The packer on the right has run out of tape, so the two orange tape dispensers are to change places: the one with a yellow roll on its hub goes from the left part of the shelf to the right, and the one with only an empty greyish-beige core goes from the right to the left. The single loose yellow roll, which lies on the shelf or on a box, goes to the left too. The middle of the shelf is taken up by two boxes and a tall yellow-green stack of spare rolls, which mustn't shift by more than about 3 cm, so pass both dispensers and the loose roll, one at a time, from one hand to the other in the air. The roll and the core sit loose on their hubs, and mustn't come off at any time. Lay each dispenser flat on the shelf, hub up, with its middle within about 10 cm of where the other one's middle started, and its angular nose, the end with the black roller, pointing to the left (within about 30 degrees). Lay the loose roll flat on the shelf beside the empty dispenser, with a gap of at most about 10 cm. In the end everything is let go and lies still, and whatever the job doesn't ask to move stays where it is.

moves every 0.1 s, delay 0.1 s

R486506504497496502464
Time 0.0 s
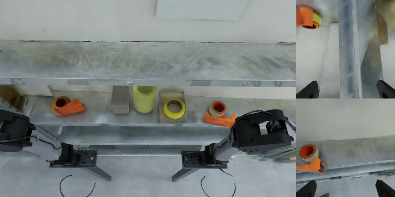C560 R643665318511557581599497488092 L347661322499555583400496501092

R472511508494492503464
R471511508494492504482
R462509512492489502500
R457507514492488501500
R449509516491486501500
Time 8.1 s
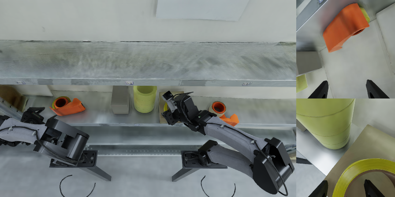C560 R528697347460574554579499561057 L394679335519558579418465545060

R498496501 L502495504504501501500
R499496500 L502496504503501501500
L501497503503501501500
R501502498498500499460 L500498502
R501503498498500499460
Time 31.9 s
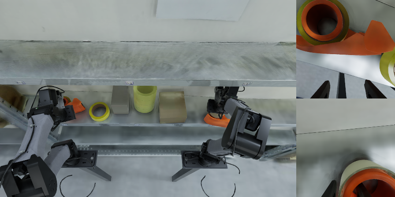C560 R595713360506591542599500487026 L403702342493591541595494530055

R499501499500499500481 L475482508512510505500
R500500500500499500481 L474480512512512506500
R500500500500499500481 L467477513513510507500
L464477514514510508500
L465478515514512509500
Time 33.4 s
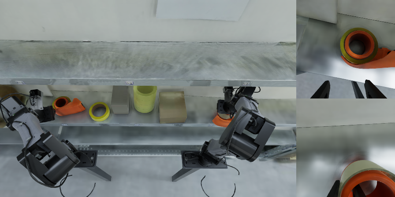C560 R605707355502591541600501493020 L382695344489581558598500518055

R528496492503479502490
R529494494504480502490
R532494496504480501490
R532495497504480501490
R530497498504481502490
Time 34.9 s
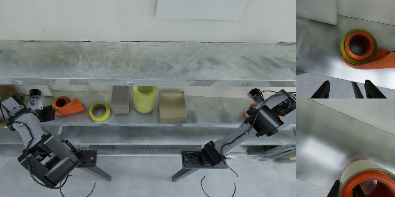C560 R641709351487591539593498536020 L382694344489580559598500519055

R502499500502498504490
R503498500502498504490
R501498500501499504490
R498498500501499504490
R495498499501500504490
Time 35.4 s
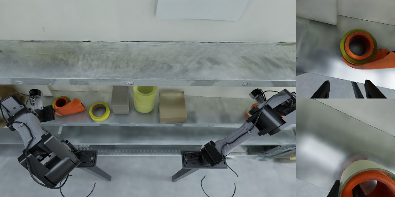C560 R645709351486591538592498539020 L382694344489580559598500519055

R494499499501500504490
R495498499501500504490
R495498499501500504490
R495498499502501504490
R497499500502501503490
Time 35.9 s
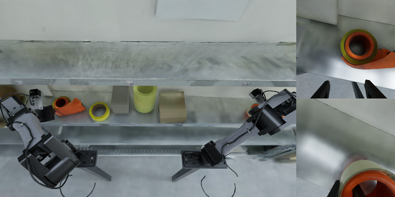C560 R644709351485591538592499539020 L382694344489580559598500519055

R498499500
hold
hold
hold
hold
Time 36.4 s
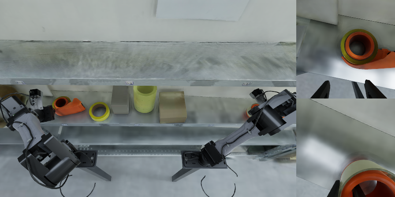C560 R643708351483590540592500539020 L382694344488580559598500519055

hold
R504508501496500498490 L495501509499499500500
R507516502493500496490 L490502519498497501500
R507518503492499496490 L485505531498497501500
R508515502493500496490 L482508537498496502500
R509508505496500495490 L483508531499496502500
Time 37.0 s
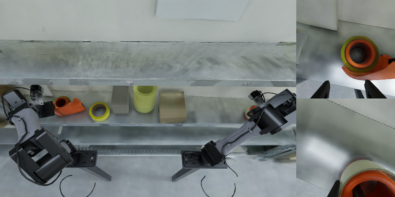C560 R643712350481592536592504539020 L380695351489581557598501518055

R505506504497500497490 L483512531499496502500
R502506503498500498490 L482517532498496502500
R501506503 L486518526498496500500
R501506502 L499521507493496497500
R501506502 L511523490488496495500
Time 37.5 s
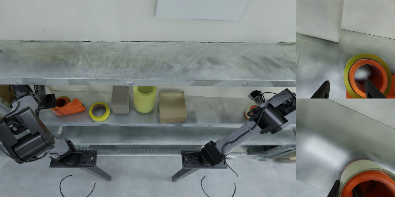C560 R644713351482592535592503539020 L376701362488583554598502519055

R501506502 L509526494488497496500
R501506502 L503531498487498496500
R501506502498499499531 L499531500489498496500
R500506502498500499531 L497526502491499497500
R501505501498500499524 L500519502494500498500
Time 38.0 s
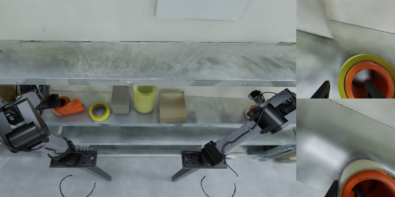C560 R644713351482592534592503540037 L378708363490589545598501520055

R502501501 L501516502496501498500
R503486495 L501512500497501498500
R503471490499500499500 L501510498497500498500
R502468489 L501508497497500499500
R487467483500496499500 L501508497497500499500
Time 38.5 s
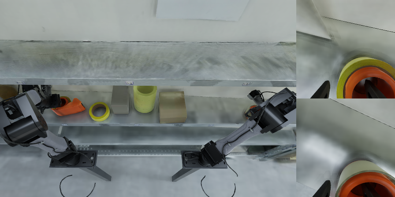C560 R645713351483593533592503540049 L378711365491590543598501519055

R472468476500494498500 L501508497497500499500
R465470473500493498500 L501508497497500499500
R460477476500492498500 L501507497
R462485482501491497500 L501505497
R464490486502491497500 L500502498
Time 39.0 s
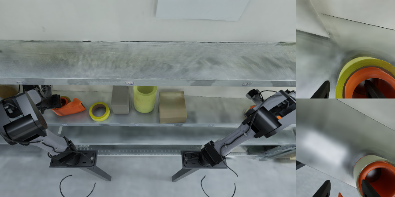C560 R637705346484593533589500545049 L378712364492591541598500519055

R471491491503492496500 L500502498
R478490496504492494500 L500501499
R487491499504494495500 L501501499
R493492499503496496500
R498493500503497496500 L500501499500500500460
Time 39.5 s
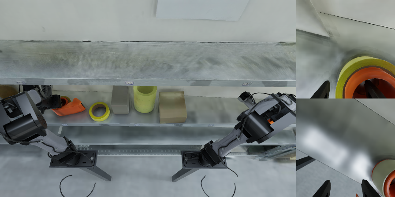C560 R627704343483593532587498550049 L378712364492591541598500519055

R497493500503497497500 L500501499500500500460
R497493499502497497500 L501501499500500499463
R497492499502497497500 L501502498500500499468
R497493499502498498500 L501502498499500499468
R497496499 L501502498499500499469
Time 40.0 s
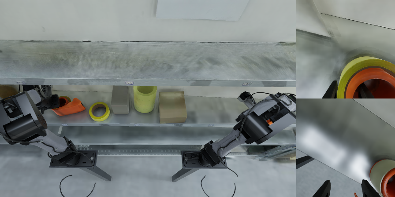C560 R627703343485593533586495551049 L378712364491591541598501519032

R497499500 L502500495
R498501500 L504498492
L504498490498501498490
L504495489499501499490
L505492489
L505489488
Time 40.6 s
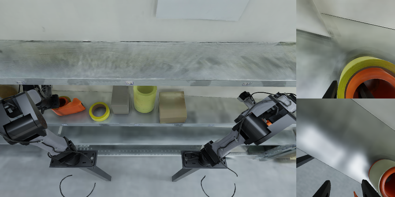C560 R627702343486593534585494552049 L378712364492591541598501519032

L503488489
L502488492
L500488496
L500489497
L500490497503499501490
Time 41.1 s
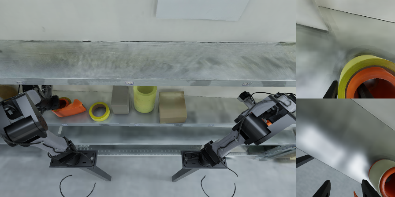C560 R627702343486593534585494552049 L379712362493592538598500518031

L500490498503499501490
L500491498
L500496498
L501500498
L502501499
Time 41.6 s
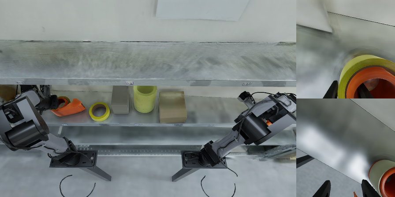C560 R627702343486593534585494552049 L378709361491591540598501519030

L502500501
L501500502
L501499502
L501499502
L501499502
L501499502
L501499502
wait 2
R486500498501497499527 L503496490500504499490
R472499496502494499527 L507492479500507499490
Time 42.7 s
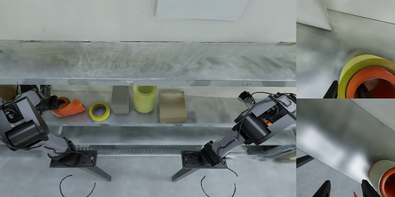C560 R626702343485593534585494552056 L379709361492591540598501519030

R461496497504491497514 L513489470499510499490
R462488501507489494500 L519489465498512499490
R463486503508489494500 L524491465497515499490
R477489504507492495500 L520497473496512498490
R476491502507493496500 L527498475495513497490
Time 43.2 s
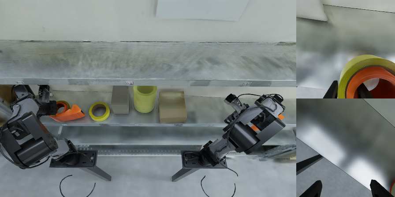C560 R609702341480592533579495561075 L382703351493590543600503509030

R472492501506493498500 L534499476495515497490
R462492500507491498500 L542497472495517497490
R471490502506494498500 L537497477496515497490
R470491499505494499500 L537500480494514498490
R467493496504494501500 L538503481493512498490
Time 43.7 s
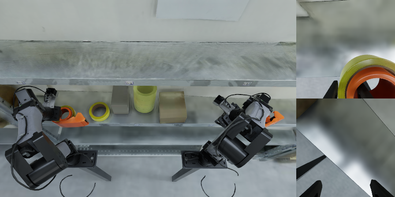C560 R596701341478590536571490570075 L392700344498590544600504494030

R460494493503492502500 L541503479492512499490
R467494493503494502500 L531503480492508500490
R467493494504494502500 L528504482492506501490
R465493494504493502500 L529506484492505501490
R459492494505491502500 L533506484492506501490
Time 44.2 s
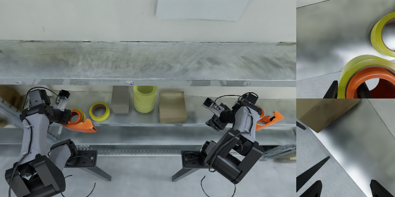C560 R581700338472589536562488578075 L407698340506590542597505476030

R458491493505491503500 L531505486493505501490
R458491492505492504500 L527505488493503502490
R460491491504492505500 L523506490494502502490
R460490491505492506500 L525505496496502503490
R460489491505492506500 L526504501498502503490
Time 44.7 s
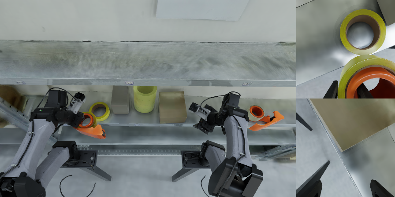C560 R563697335462586535546485588075 L423698337514591538592503460030

R465490493505494506500 L523503505499501503490
R469490495505495505500 L525501508501501503490
R472490497505496504500 L529497512503502502490
R475489499506497503500 L531495513504503502490
R478489500507498503500 L534493514505503501490
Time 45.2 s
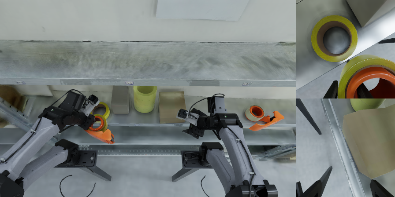C560 R547695328451583528531486594075 L437699335520592534585501448030

R480489502507500503500 L537491516506503501490
R479488502507499504500 L543489517507505500490
R484489506507501504500 L535488519507502499490
R484488506507502504500 L536490516507503499490
R482488505507501504500 L539492513507506499490
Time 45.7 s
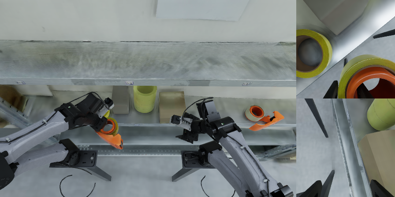C560 R538694321445581522521488597075 L451701333523593528577500437030

R478486502507499505500 L547495509506510499490
R482486506507501505500 L539495510505507499490
R481486506507502506500 L540495509506507498490
R479485503507501507500 L543494507506509498490
R474484499507500508500 L550496504506513498490
